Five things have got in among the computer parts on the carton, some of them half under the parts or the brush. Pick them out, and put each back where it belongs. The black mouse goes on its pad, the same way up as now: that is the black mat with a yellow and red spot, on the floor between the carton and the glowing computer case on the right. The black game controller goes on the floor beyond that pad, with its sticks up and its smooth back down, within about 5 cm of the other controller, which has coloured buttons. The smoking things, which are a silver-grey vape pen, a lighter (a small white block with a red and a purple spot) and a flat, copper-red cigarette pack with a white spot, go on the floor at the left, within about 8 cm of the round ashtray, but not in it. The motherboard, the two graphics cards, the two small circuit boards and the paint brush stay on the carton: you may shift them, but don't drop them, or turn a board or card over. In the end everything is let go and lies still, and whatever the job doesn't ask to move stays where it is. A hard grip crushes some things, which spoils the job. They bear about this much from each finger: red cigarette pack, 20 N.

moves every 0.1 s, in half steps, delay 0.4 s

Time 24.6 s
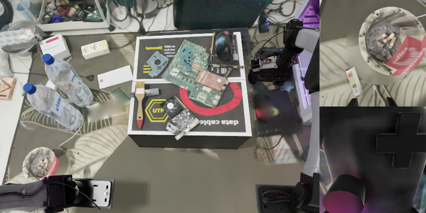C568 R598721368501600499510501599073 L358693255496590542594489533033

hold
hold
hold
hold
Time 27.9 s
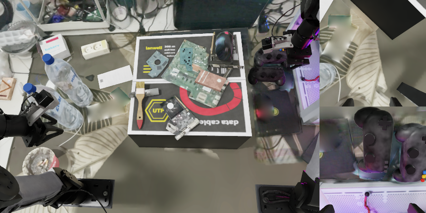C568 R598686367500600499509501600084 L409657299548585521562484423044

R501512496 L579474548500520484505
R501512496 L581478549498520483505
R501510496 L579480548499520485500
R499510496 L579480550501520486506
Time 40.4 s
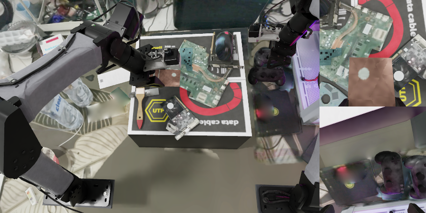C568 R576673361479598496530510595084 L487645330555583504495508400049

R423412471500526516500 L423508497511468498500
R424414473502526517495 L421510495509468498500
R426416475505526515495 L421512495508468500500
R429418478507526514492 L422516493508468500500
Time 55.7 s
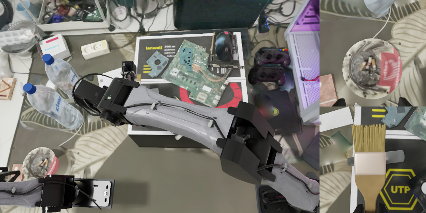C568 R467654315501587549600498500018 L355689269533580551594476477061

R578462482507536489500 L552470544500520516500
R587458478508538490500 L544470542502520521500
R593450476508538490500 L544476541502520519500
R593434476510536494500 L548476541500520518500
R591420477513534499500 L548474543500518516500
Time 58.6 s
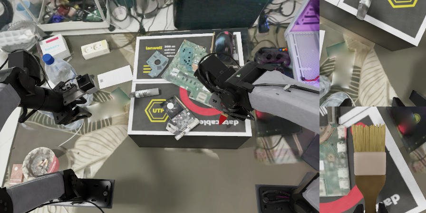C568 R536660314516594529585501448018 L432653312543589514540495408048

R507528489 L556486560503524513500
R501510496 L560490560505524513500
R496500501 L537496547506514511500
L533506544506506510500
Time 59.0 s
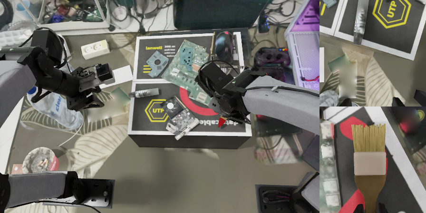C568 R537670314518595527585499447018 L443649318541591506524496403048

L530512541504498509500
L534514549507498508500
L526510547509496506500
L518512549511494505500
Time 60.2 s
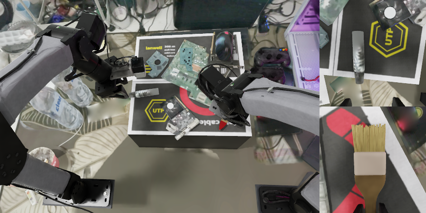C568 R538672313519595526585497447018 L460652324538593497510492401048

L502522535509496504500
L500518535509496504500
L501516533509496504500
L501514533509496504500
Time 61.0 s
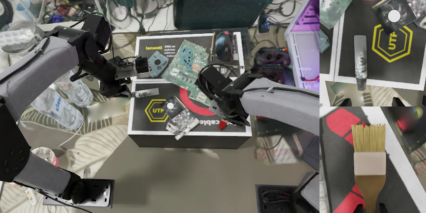C568 R538672313519595526585497447018 L462654326537593497510493401048

L501500506
hold
hold
hold
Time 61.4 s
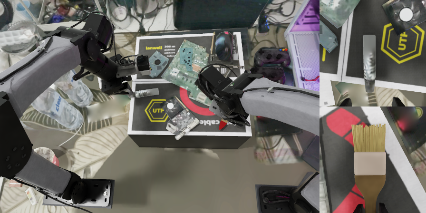C568 R538672313519595526585497447018 L462656329536593501511497401048

hold
R498500500499500504515 L518512520509496496500
R498500500499500504515 L536526543516492493500
R496500501499500506510 L530526539514492493500
R494496501501500506500 L527542524509494496500
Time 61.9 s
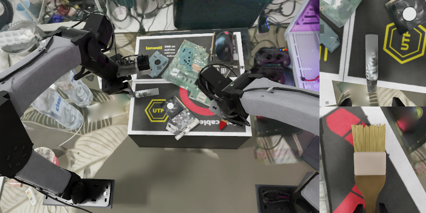C568 R538672313519595526585497447018 L462656330535593502512497401048

R493492503502500509500 L522550513504496499500
R493464503502500509500 L522558501500500500500
R493434503502500509500 L520560494496502501500
R490404506499498506500 L512548492
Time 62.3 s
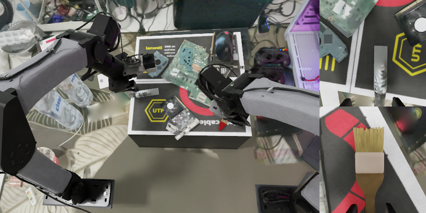C568 R538672313520595526585497447032 L466659334538592507514502401048

R492378510494498501500 L508536493498500502500
R497396505494498499500 L503522497
R508410510485496493500 L503520497
R517422516475492484500 L501524494498500502500
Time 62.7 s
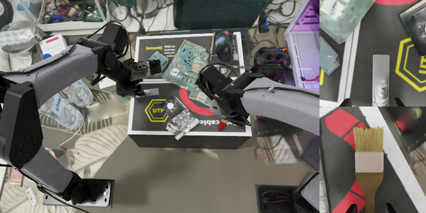C568 R538670313519595525585497447032 L469667333537593506513501401048

R514422530473492482500 L500526490
R512438538473490482506 L498522489495500503500
R519454533472488479506 L495516487493500503500
R520460541475486482518 L496510489495500503495
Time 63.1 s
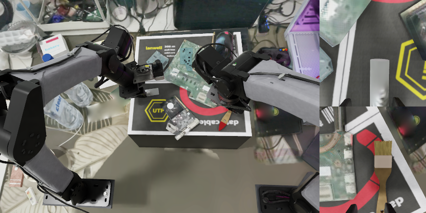C568 R535656318519595525585497447032 L470670333537593505513501401048

R518462547481484485515 L496508491495500503495
R517464551488482491523 L496508491495500503492
R517466555491482494515 L496506491496500501492
R515470561498480498522 L495506493496500501492
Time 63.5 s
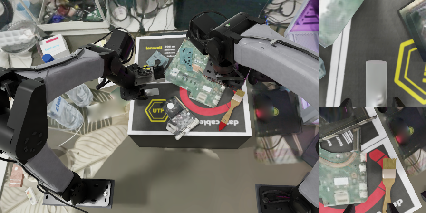C568 R534648329524595519586488450041 L471672332536593504513499401047

R512474566504480501515 L495506493496500501492
R510480568509478504512 L495494493498500502492
R505482577514476509505 L495480495498500502492
R500488584521476515500 L493462494498500502492
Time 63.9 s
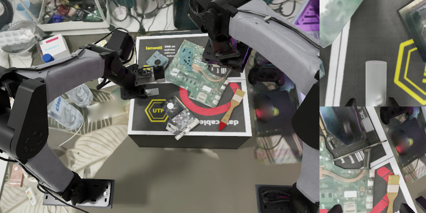C568 R534645341525595518589485456070 L471672332536593504512499401036

R494492585525478518500 L493446496500500500492
R487494577524480520500 L496438501502500498492
R485504558517484514500 L495430505505500497495
R484506544512488511500 L497426505507500497495
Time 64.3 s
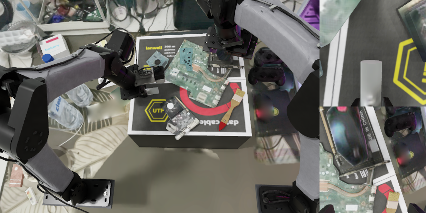C568 R537645350522595522592486464085 L470672331536593503512498401024

R486508536508492508500 L496426507507502497506
R490512528507494508500 L497432505507502497500
R492510525505496507500 L497438503507502497500
R495506523505496507500 L496442501507502497500
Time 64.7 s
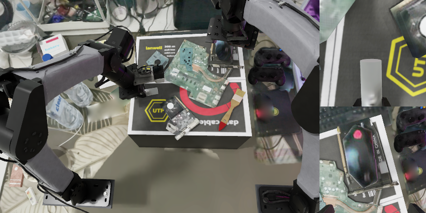C568 R538646359515594531595495469085 L470669330534594500513495401022

R495506523505498507500 L495440503509502496500
R493506523505498505500 L496438507509502496500
R493502521505498505500 L496442507509502496500
R492498517505498505500 L496448507509502496500
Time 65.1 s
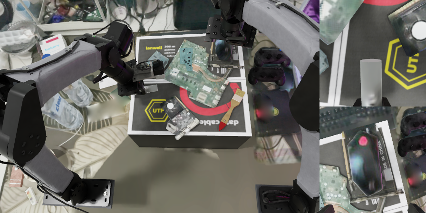C568 R537648362514594532596496471085 L470665330534594499513494401022

R492492517507498506500 L497456505509502496500
R493490515507498506500 L496456507509502496500
R493490513505498505500 L496456507511502496500
R495492511505498505500 L496456507511502494500
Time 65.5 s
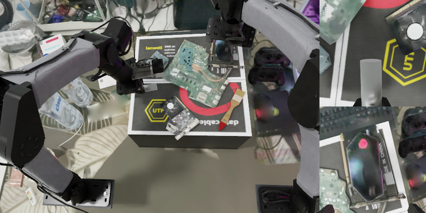C568 R538651363514594532596496471085 L470662330534594499513494401022

R496492509503498505500 L498462510511502496500
R496492509503498505500 L498476508507502497500
R497492505 L499494504
R497492503 L498506498
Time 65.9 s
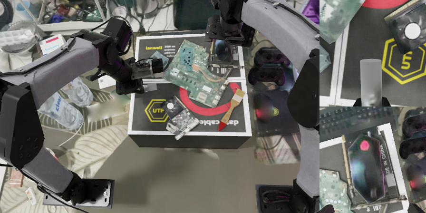C568 R537651364513593533596497472085 L470661329534594499513495401022

R497492503 L498506498
R497492503 L500506498
R500492502 L500506498
R500492502 L500506498
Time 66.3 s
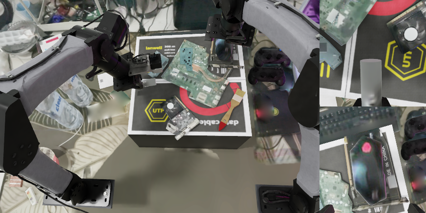C568 R537651365511594534596498472085 L470656331536593503512499401022

R500492502 L500506500
R500492502 L500506498
R500494502 L500506498
R500496502 L500506500
L500506498
L500506500
L500506498
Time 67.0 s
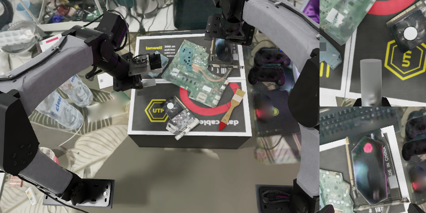C568 R537650365511593534596499473085 L470656331536593503511499401022

L500506498
L500506498
L500504500
L500504500
L500504498
R495506511504492501500 L491486496498484500500
R490512525508484502500 L483468492498472500500
R488520536510476502500 L467458484500458500500
R487528538512472503500 L454446477502450500500
R496554528504484501500 L441446471504444501500
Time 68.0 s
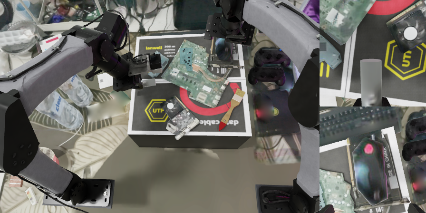C568 R537650366510593534596499473085 L470656331536593503512499401022

R504574517498494500500 L436454467504440501500
R507580514494500499500 L433476463502438502500
R508590508490502498500 L433488463502438502500
R508586502488502497500 L434496467503436503500
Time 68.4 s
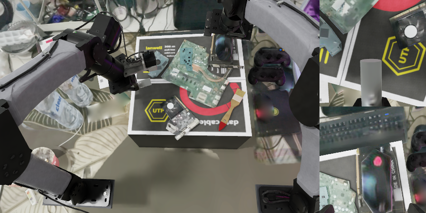C568 R536649371506591541598502482085 L466653328535593507528497404022

R507576497490500498500 L437500472505436503500
R505566495490500498500 L441504479510436502500
R505562495490500498500 L443506487512436503500
R504554491490500498500 L444508492514436501500
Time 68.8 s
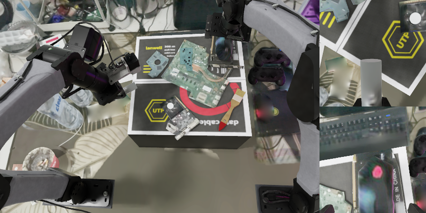C568 R537657374506591541598502482085 L455651320531594514553495415022

R505548489490500498500 L446510494514434501500
R503538488492500498495 L446512494516434503500
R503536488492500498495 L448514497516434503500
R503534488492500498491 L449516499516434503500
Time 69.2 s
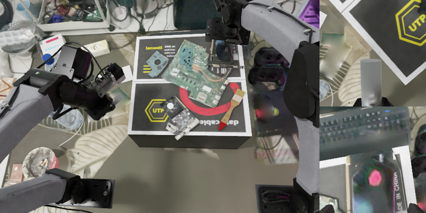C568 R538662374507592539598501481085 L446655312524595519575494434022

R503534488492500498491 L449516501516434503500
R503534488492500498491 L448518503518434504500
R503532488492500498491 L450518503518434504500
R502514490494500499491 L450518503518432504500
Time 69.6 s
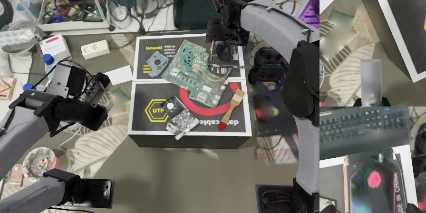C568 R538663374507592538598500481079 L439660306516596524590495458022

R499490494498500500491 L452518506518432504500
R499460494500500500491 L452518506520432504500
R499442494500500500491 L453516508519436506500
R499438494500500500491 L462506514519448506500
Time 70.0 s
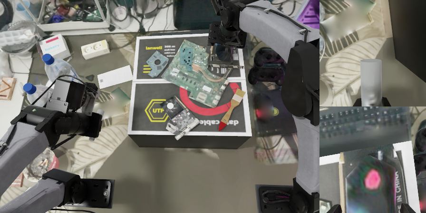C568 R538666373508593536598499481066 L433667301507596526599497485022

R499428496502500500495 L472494523520464504500
R499428496504500501495 L482486527520478504500
R497428493502500500495 L486484526518486504500
R497428493504500501506 L487484524517490506500
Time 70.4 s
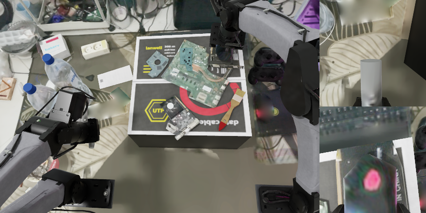C568 R538666372508594534598498481058 L427672297497597526599499513022

R497428493 L487484522517492506500
R498434491 L487486522517492506500
R499430494 L490488518513494505500
R497422495505500503500 L493492513507496504500
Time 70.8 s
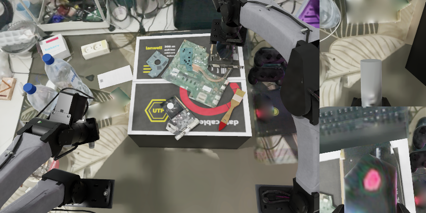C568 R538662372508594534598498481058 L426673297495596527598499521022

R497424497507500504500 L496496507
R497434495505500503500 L499498504
R497442493
R497442495506500501500
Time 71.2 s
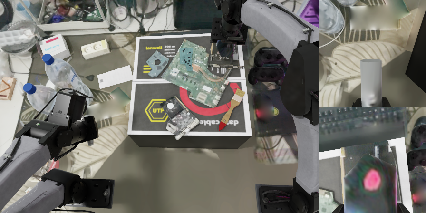C568 R538660372509594532598497481058 L425672299492594532597500524022

R497444497508500502500
R497444497508500502500
R498448498508500502500
R500450500508502502500
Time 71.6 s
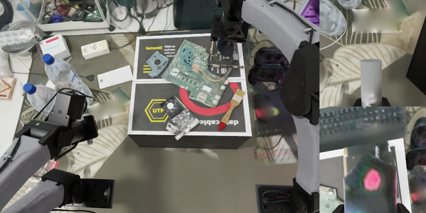C568 R538658372508594532598498482058 L424671300491594534597500525022

R502460502508502502500
R502476502
hold
R502510498
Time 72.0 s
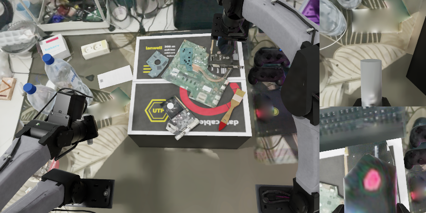C568 R538655371508594532598498482058 L424671300491594534597500525022

R502512498
R502512498
R502512500
R502512500
